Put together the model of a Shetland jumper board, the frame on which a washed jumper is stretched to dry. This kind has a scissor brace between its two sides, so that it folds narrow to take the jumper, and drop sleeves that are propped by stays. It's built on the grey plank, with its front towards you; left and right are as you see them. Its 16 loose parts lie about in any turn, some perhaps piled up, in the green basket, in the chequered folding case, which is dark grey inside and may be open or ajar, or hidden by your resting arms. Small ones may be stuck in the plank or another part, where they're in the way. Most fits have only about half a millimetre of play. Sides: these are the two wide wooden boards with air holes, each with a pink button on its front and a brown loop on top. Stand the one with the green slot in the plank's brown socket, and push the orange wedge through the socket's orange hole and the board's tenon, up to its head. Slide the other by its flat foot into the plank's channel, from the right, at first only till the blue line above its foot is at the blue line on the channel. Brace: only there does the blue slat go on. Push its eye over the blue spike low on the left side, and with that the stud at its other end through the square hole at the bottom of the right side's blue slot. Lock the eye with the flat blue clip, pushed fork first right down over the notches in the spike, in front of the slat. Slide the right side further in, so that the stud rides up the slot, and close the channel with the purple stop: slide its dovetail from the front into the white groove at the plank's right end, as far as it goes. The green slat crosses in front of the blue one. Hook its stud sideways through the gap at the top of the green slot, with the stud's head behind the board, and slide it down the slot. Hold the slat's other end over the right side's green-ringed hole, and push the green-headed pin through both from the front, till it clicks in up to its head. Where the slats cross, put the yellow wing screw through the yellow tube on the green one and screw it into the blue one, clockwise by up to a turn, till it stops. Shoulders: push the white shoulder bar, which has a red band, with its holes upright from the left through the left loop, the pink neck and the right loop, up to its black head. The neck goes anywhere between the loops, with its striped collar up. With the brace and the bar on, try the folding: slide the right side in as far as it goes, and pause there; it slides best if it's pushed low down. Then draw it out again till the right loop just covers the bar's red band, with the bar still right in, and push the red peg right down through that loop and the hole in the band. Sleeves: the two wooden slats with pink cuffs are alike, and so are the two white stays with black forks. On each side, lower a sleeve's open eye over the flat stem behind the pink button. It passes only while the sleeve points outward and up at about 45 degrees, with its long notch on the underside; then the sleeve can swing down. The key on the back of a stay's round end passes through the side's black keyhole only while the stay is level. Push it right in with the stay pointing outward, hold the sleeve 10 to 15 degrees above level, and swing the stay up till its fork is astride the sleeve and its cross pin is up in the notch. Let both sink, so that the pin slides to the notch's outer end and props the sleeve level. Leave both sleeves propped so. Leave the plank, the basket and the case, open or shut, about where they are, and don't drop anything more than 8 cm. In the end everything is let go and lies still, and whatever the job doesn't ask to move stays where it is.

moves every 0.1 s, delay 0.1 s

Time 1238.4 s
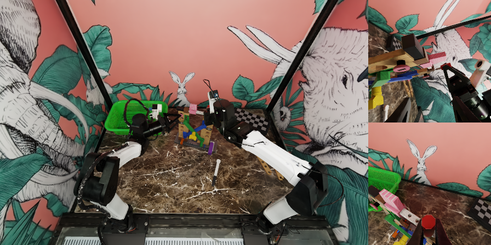C550 R530640390481536591598496522014 L495648379589499546512404475055

R496479501509498509490
R497483500508498508490
R498485500508498507490
R498486498507498506490
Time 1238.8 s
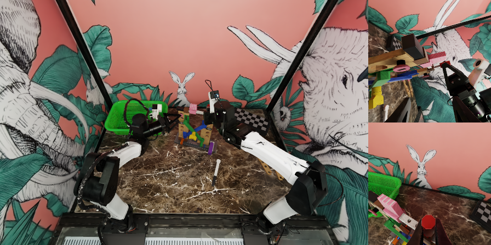C550 R530640391481532593598499521014 L495648379589499546512404475055

R497485497506498505490
R497486495504498504490
R498486495503498504490
R498486495503498504490
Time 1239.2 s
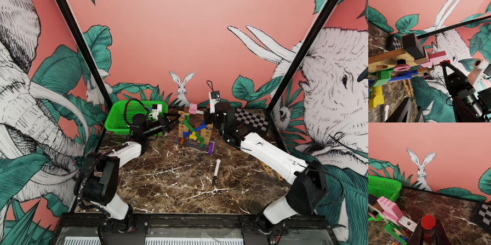C550 R529640392481529594598500520014 L495648379589499546512404475055

R498486495503498504490
R498486495504498503490
R498486495504498503490
R498486495503498503490
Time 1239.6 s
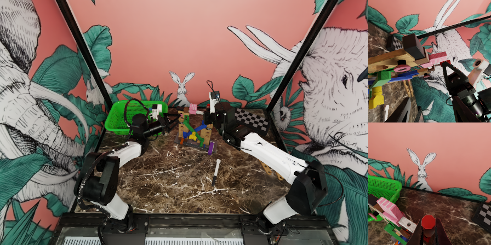C550 R529640392480528594598501521014 L495648379589499546512404476055

R499486495503499502490
R500487496503499502490
R501489498
R501493499
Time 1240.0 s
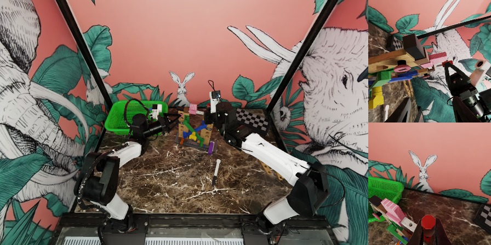C550 R529638391478526594598502522014 L495648379589499546512404476055

R500497500
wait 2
R499501501499500500490
R498503501
R497504501497500500490
R496505501497500500490
R496506501497500500490
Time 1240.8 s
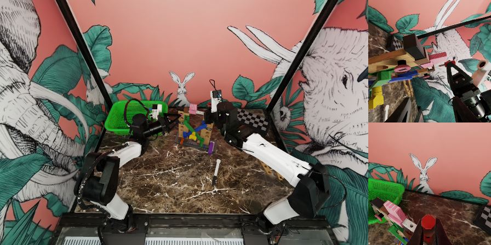C550 R529637391478526594598503522014 L495648379589499546512404476055

R495506501
R495507501
R495508501
R495509501
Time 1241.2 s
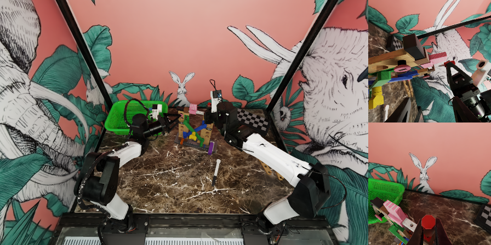C550 R529637391478526594598504522014 L495648379589499546512404476055

R495511501
R495511501
R495511501
R495511501
R495511501
R495510501
R496509501
R498507501
R499504501
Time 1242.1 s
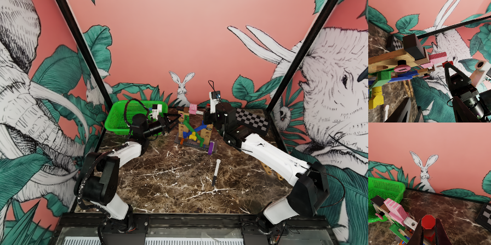C550 R528639391478527594597504522014 L495648379589499546512404476055

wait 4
R502500501
R503501502
R503501502
R504500502
R504500502
R504501502
R503500502
R503500501
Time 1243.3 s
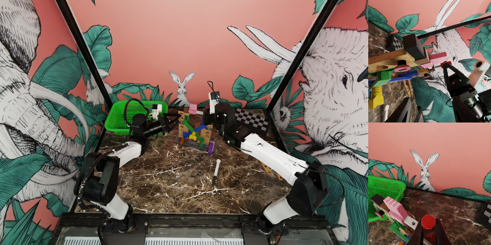C550 R528640391477528593597504523014 L495648379589499546512404476055

R502500501
R503500501
R502500501
R502499501
R501499500
R501499500
hold
R501501501
R502503501500500499490
R501503500
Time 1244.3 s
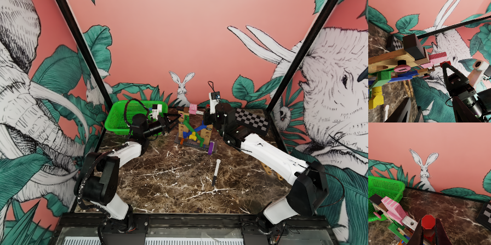C550 R528641391478528593597504522014 L495648379589499546512404476055

R500503500
R499503500
R499504500
R499503500
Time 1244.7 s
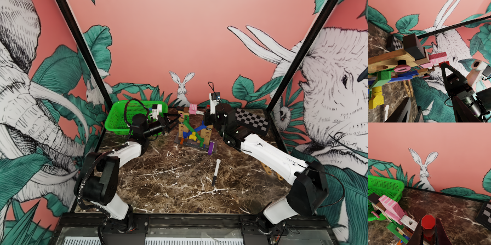C550 R529641392478528593597503522014 L495648379589499546512404476055

R500503500
hold
hold
hold
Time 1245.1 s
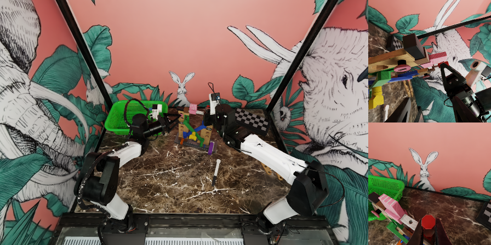C550 R529642392478528593597504522014 L495648379589499546512404476055

hold
R500503500
R499504500
R499504500
R499504500
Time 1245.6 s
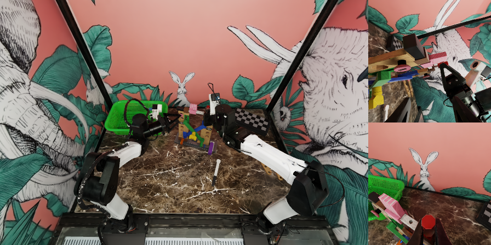C550 R529642392477528593597503523014 L495648379589499546512404476055

R499503500
R499503500
R499503500
R499503500
R499503500
R499503500
R499503500
R499503500
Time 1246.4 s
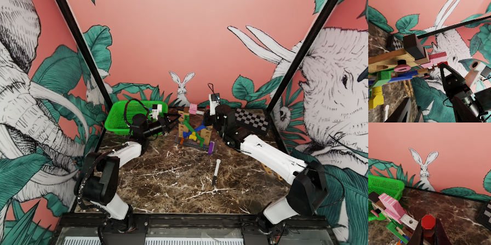C550 R529643392477528593597503523014 L495648379589499546512404476055

hold
hold
hold
hold
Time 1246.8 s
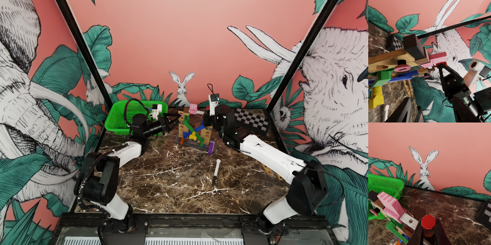C550 R528643392478528593597503523014 L495648379589499546512404476055

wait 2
R501502500
R501505501499500500490
R501504501
R500503501
R501503501
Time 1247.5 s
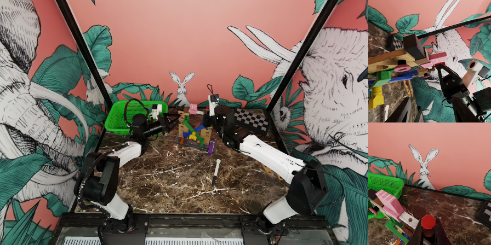C550 R528645392478529593597503523014 L495648379589499546512404476055

R501504501
R501504501
R501502501
R501502501
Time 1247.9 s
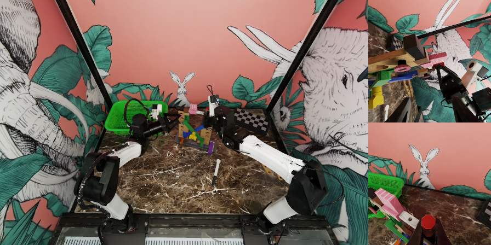C550 R528645392477529593597503523014 L495648379589499546512404476055

R501502501
R501502501
R501502501
R501502501
R501502501
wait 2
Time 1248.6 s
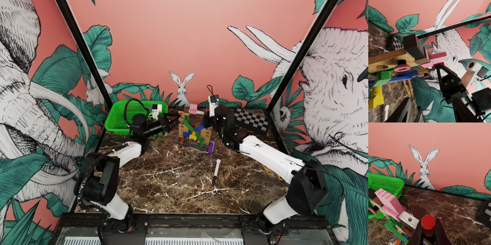C550 R528645392477529593597503523014 L495648379589499546512404476055

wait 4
R500502500500500500514
R500502500500500500513
R500502499499500500512
R499497499
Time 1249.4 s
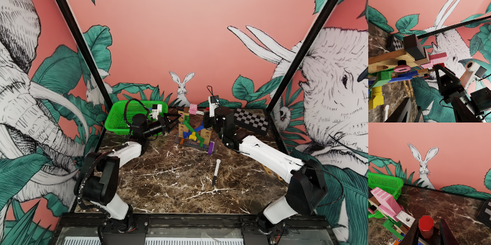C550 R529646392478529593597503522026 L495648379589499546512404476055

R499497499
R499497499
R500494491 L496502508498497501495
R502491483 L492505517495493501495
R505489475 L487508521492490503495
R507486468 L484512521490488504495
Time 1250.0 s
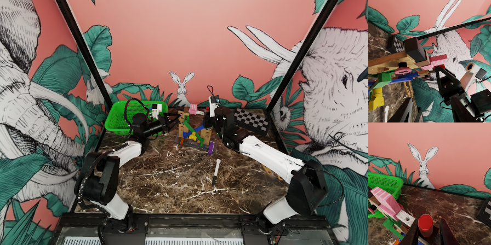C550 R529646390478530593597503523027 L494648381588501548513403478050

R511486468501499499500 L476518515488486506495
R515487472 L471521509487484507495
R522496477501497496516 L466523497487483508495
R526504480501495493516 L462522486487483509495
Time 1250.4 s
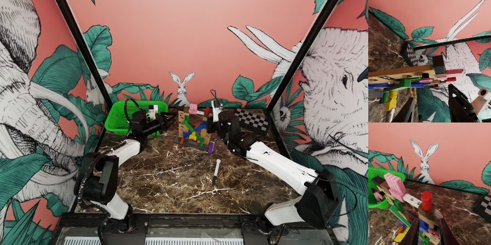C550 R532646382477532592597502524030 L489654386581510558519402491044

R521504484501494493508 L468521483489487509495
R524508485500492492500 L469526481489487509495
R524510484500489491500 L470532479488488510495
R526513483499488490500 L470536476487488510500
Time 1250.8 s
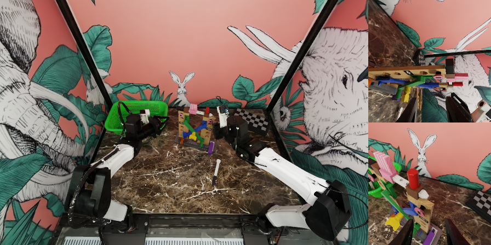C550 R540651378476537590596495528042 L480657382571522567526404503037

R527514481499487490500 L472532478488488511500
R524515480498485490500 L474530480490488512500
R525518479497484490500 L475531481490488512500
R524520479495482491500 L477530488490487514500
